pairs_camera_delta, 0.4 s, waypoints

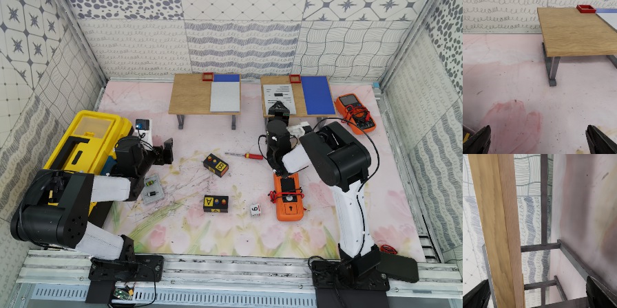R 162 -137 1001, 14 -73 67, 1 67 74, 93. L -243 -42 930, 13 -54 83, 99 7 -11, 93. Camera 863, -2 -53 -85

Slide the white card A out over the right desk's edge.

R: position x=+0 y=-6 z=+0 rotation rx=+1.7 ry=-1.3 rz=+0.5
